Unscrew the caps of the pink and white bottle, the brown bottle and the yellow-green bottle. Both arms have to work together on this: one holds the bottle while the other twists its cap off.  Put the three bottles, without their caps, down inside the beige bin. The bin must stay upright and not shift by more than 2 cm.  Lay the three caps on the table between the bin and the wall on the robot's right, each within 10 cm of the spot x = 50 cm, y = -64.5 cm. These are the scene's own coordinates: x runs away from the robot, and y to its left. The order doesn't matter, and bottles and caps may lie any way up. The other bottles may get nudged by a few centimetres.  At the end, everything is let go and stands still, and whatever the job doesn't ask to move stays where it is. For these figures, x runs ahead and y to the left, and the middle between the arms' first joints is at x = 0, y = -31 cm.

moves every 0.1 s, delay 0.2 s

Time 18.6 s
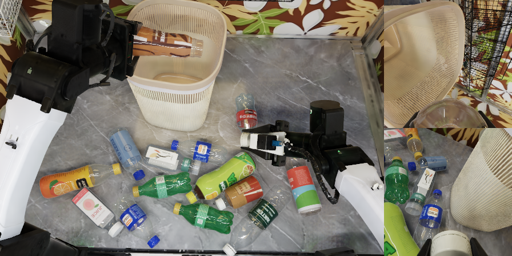C566 R532681329413541527509459591034 L475630363538555574516417553056

R549528526471521477490 L517548539505527545490
R551527526472521476490 L518556529502527543490
R552526525473521476490 L519560524500527541490
R553525523475521475490 L516568518496524538490
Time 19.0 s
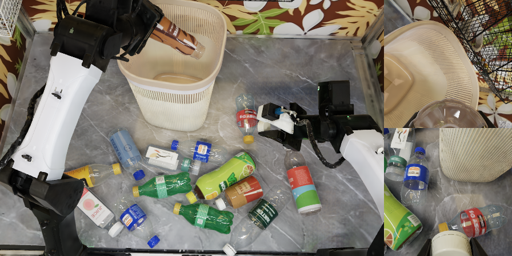C566 R548690343433568530527484595034 L481640384531563572562430535056

R553524522476521475490 L512573514493520535490
R553523521477521474490 L506578507488513529490
R553522521478521474490 L503578503485507525490
R553522519480521473490 L498573498485500519490
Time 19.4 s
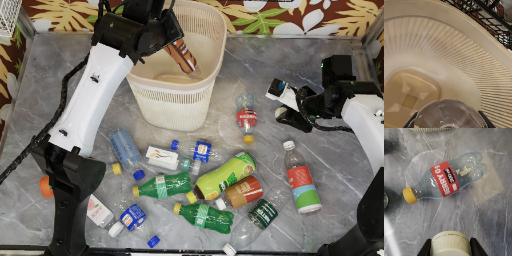C566 R561697354455585527542494591034 L487657390524572565586453520056

R553521518481520472490 L495569495485496516490
R551520517483519473490 L492563489485493514490
R549519517484517474490 L492560488486491512490
R542517513486515477490 L491556486486491511490
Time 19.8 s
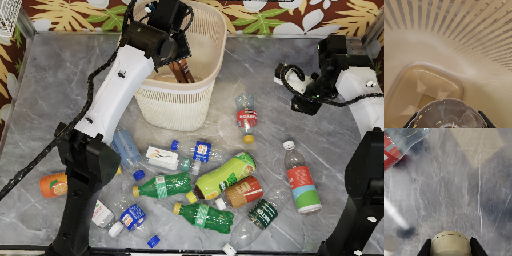C566 R576704367483597518559495581034 L489678392512583555594472521056

R536516510488513480490 L491551485487492510490
R526516508492510486490 L491543486488494508490
R519516510495507490490 L491538486489495508490
R512517504495504494490 L491530487491497507490
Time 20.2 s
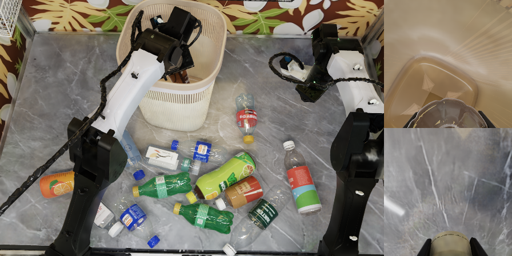C566 R589713379510599511569485571034 L489691391502587549594481530056

R508518499495502496490 L492526487492498506490
R505517492495501498490 L493522488492498506490
R504516490495501498490 L495515491494499505490
R503515488494500499490 L495513492495499504490
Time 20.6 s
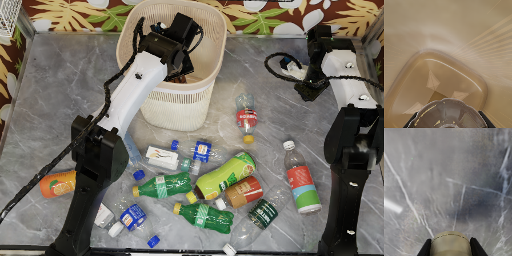C566 R591718382516598508571483568034 L488696389499589545593485533056

R502512489495500499490 L495514491495499504490
R502508490495500499490 L495514492495499504490
R502507490495500499490 L496512493495500504490
R502503491496500499490 L497508495496500503521
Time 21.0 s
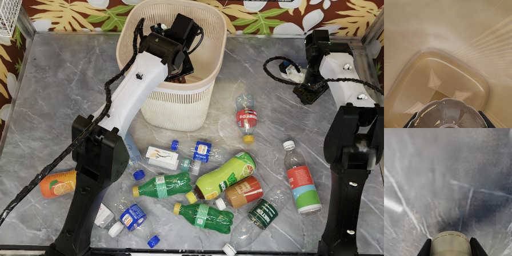C566 R592722381517598507572483568034 L487697389497590544593486534056

R502503491495499500490 L498503497498500501521
R501503490495499500490 L500496500500500500518
R501502491495499500490 L501492502
R501502492496499500490 L501492502
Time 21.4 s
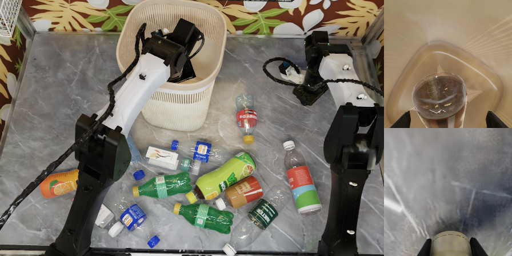C566 R592723381517598507572483567034 L486701387494592539593491535075

R501502493496499500490 L500496501
R501501494497499500490 L499501500
R501501496
hold
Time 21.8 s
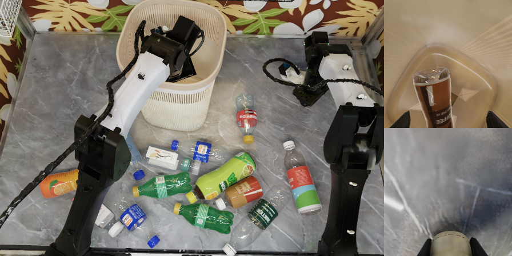C566 R592723380517598505572484568034 L487699387495591541593490535075

hold
hold
hold
hold
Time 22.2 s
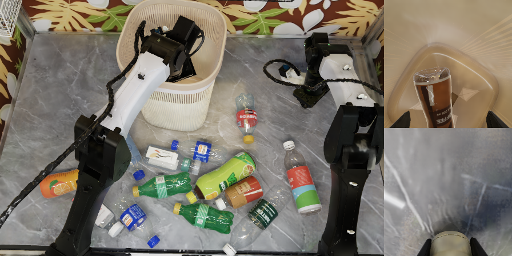C566 R592724379517598503571486569034 L487699387495591541593490535075

R500500501500501500522 L503495501501506499500
R500500501500501500522 L506488502501511498500
R500500501501500500519 L509475504504518496500
R500498502 L511462506506522494500
R500493498499500500500 L510443508511526493500
R500488495498501500500 L508424510516528491500
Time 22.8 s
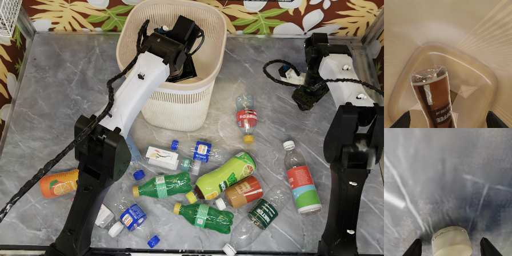C566 R592724379517599502571486569054 L488699387498592540596491525075

R500478497499500500500 L505411504520529493500
R500472500501500500500 L504402500523529495500
R500463499506500500500 L503402490523528499500
R500456496509500499500 L500410482522527503500
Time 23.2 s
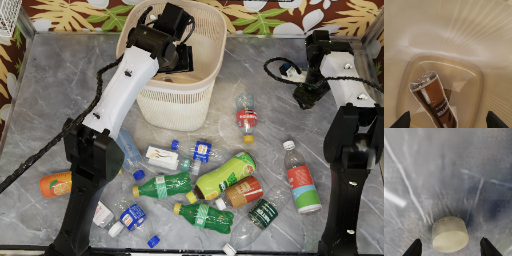C566 R592721379517599502571486569054 L489685389512588546599486501075

R500445485511500499500 L495417473519523506500
R500432482515500500500 L490421464517519508500
R500438484515500500500 L483428451512512507500
R500450489513500500500 L474434441509506505500
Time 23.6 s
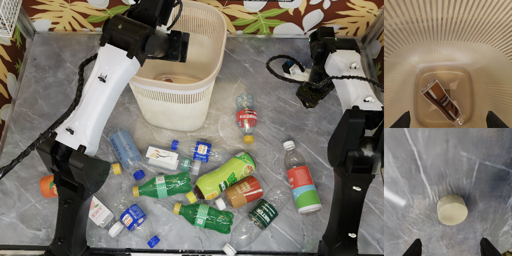C566 R592712375517598504571484568054 L487661384521579557597491476075

R500473496508500500500 L467450432503497500500
R500488499505500500500 L463462429499491496500
R500494500503500500500 L460484431494484493500
R500492501504500500500 L460501434490480491500
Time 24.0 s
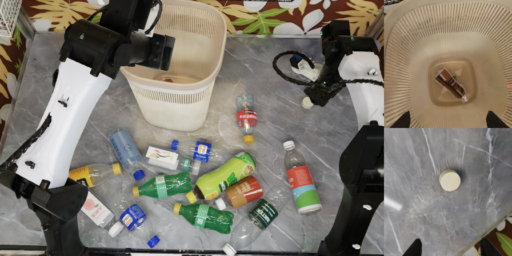C566 R592699370518598513571478567054 L479644367520577561596498472075

R500490502504500500500 L460523438486476491500
R500490502504500500500 L460533442485473490500
R500490502504500500500 L460542446485471491500
R500491502504500500500 L460545449486469491500
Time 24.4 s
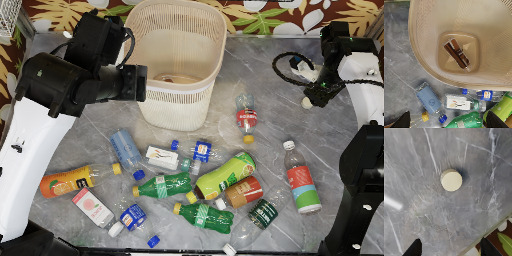C566 R592700370518598513571479567054 L466647345513584553599491490075

R500493501 L463548452487468492500
R500497501 L464551453488468493500
L465554456489467495500
R500502500 L466556457489467496500
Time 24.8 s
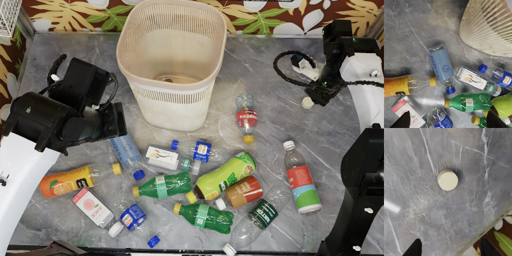C566 R592697371518597516571476566054 L453664327503592538597488522075

R500502500 L468556461491466497500
R500502500 L469558463492465498500
L473557468494469499500
L476555472496473500500
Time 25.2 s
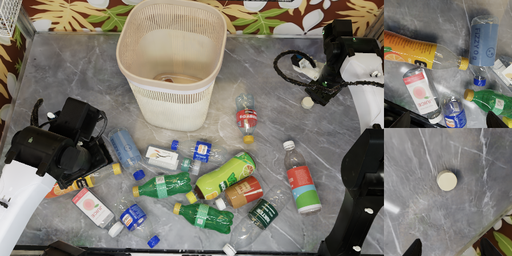C566 R592697371518597517571476566054 L442681314494597524587493549075

L484543480497481501505
L490533486498488501500
L495517494500493500500
L496509497501496500500
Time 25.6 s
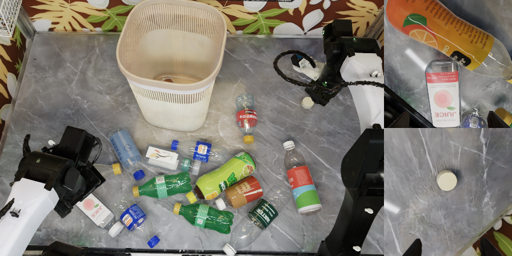C566 R592697371518597517571476566054 L434701302487599510569501572078

L497503498501497500500
L498503497
L498503496
L498503495
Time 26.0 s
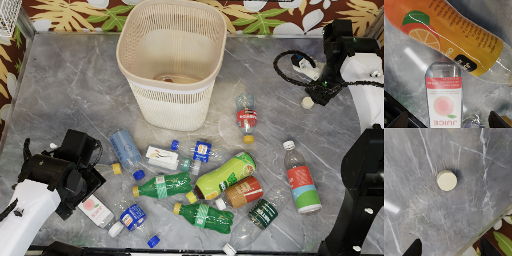C566 R592697371518597517571476566054 L433703302487599510567501574079

L498502496
L498501497
L499501498
hold
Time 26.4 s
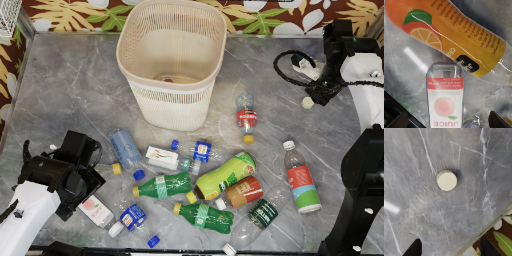C566 R592697371518597517571476566054 L433704301487599511566501575079

hold
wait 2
L501508506503500499500
L501516512506500498500
L501528509505500499500
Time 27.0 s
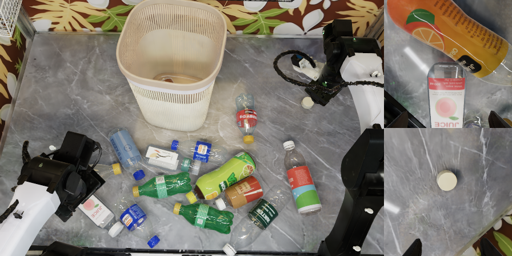C566 R592697371518597517571476566054 L433704301487599510565501576079

L500534507503500499500
L501532505
L501528505502501500500
R494499501502504504531 L502520507
